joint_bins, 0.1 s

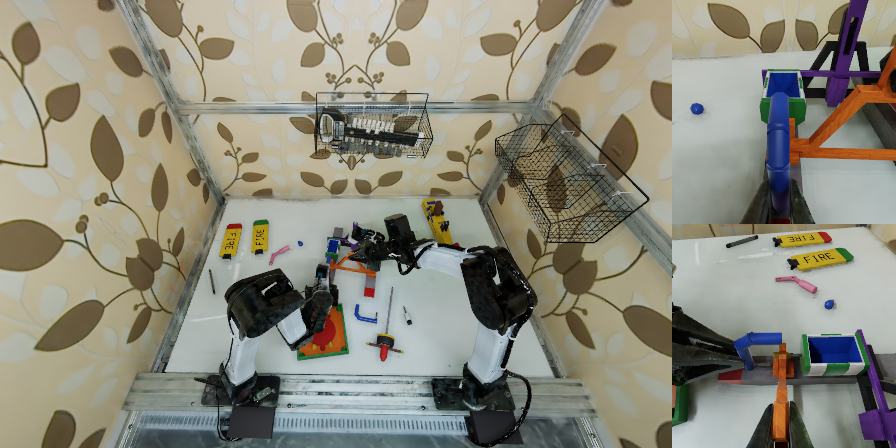R joints 26 108 65 0 -43 -33, 365 4 120, 17 85 -50, 98 -19 0, 8. L joints -49 114 22 71 -40 -13, 324 88 61, 95 -14 -26, -14 -99 1, 11. Camera -124 31 871, 64 3 -77, 2 -100 -2

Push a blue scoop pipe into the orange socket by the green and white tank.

128 128 128 128 128 128 0 128 128 129 128 128 128 0
